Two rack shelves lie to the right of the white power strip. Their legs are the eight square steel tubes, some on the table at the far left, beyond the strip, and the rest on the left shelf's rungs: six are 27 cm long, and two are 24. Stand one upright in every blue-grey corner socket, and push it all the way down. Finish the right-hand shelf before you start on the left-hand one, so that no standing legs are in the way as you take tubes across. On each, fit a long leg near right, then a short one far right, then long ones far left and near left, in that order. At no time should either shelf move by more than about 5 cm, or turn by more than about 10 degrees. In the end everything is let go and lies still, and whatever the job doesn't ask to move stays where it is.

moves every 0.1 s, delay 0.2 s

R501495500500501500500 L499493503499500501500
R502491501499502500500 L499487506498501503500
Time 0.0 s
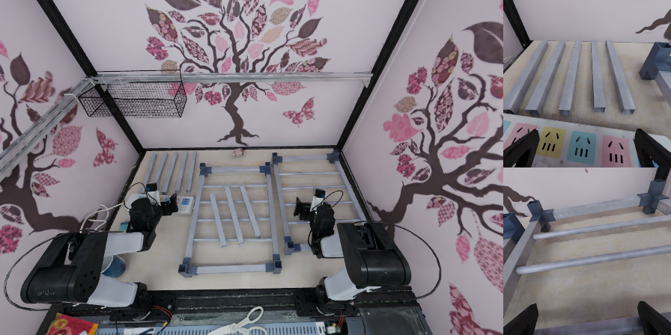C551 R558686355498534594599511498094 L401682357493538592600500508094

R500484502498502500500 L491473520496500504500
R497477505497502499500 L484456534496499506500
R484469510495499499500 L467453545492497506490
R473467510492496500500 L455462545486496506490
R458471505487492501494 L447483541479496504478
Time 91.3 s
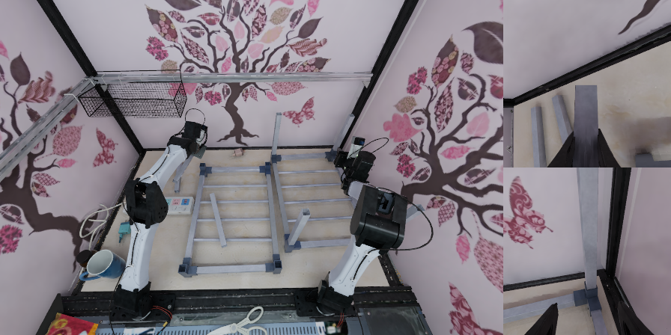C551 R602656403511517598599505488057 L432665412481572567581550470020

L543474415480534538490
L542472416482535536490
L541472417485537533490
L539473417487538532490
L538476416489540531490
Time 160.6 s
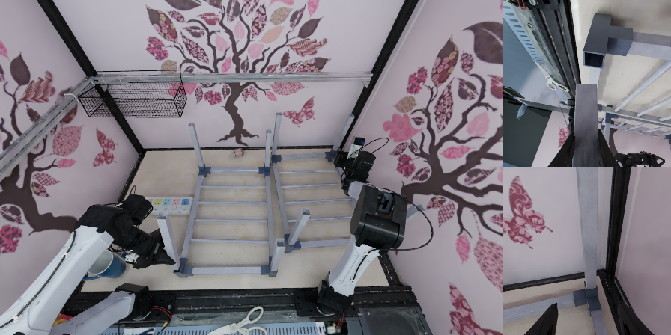C551 R602656403511517598599505488058 L438661284557581486499518598020

L494520504501500505490
L494519506503500505490
L495517506503500505490
L495515505503500505490
L495512505502500504490
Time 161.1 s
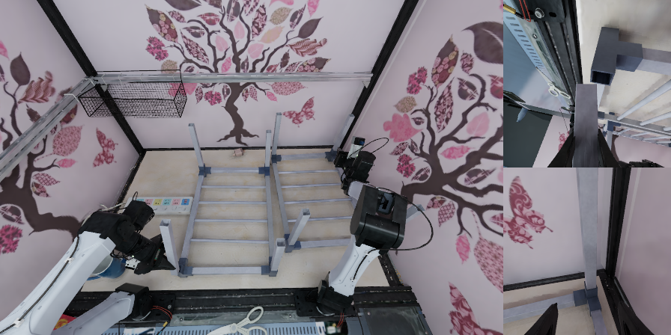C551 R602656403511517598599505488058 L438666283555581483499521598020

L495509505502500504490
L495506509503500504490
L496505512503500504490
L496506516502500504490
L497505519503500504490
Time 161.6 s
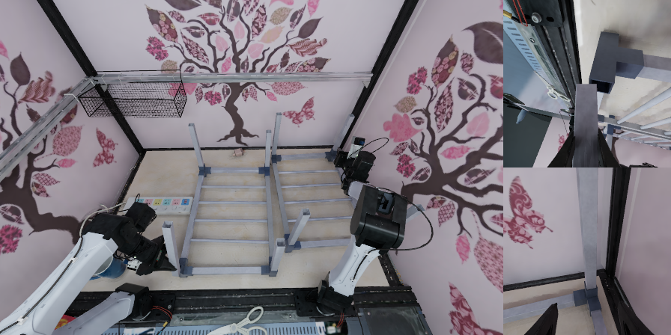C551 R602656403511517598599505488058 L438668283555582483499521598020

L497504517503500504490
L496503516505500503490
L496503515507500503490
L496503515507500503490
L497503514507501503490
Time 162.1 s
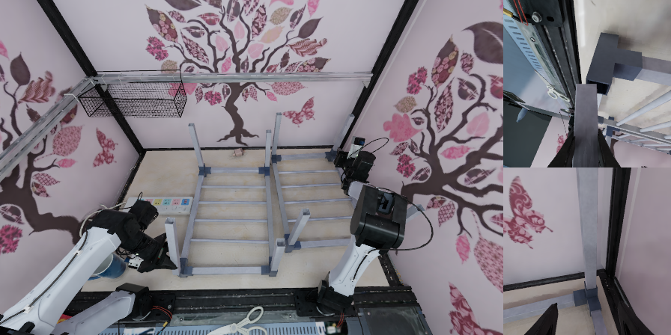C551 R602656403511517598599505488058 L438669284555581480498525597020

L497504515507501503490
L497503514507501503490
L497502511506500503490
L497501506503500502490
L498500504502500502490
L498500504503500502490
L498500504503501502490
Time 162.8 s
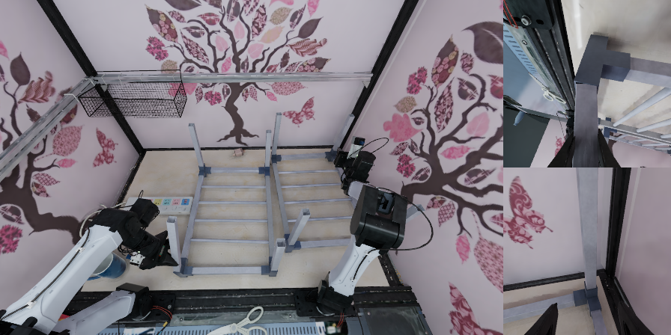C551 R602656403511517598599505488058 L438670286553583482498522598020

L498500503
L498500502
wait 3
L503500501
L507501501
L508502501
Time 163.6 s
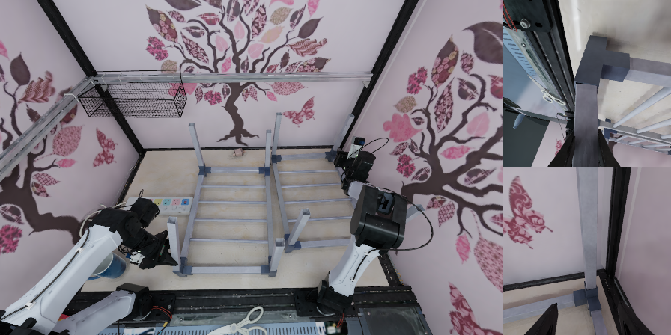C551 R602656403511517598599505488058 L437670287552584483499521598020

L508503502501499498490
L507502502501498495490
L506502501503498494490
L505502499505499490490
L504502497507500488490
